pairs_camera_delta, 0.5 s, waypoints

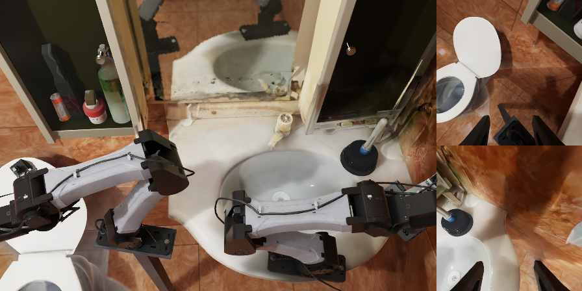R 419 133 847, 62 -2 78, 54 73 -42, 58. L -382 117 923, -26 -10 96, 76 -64 14, 49. Camera 1051, 0 -50 -87

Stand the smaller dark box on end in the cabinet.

done
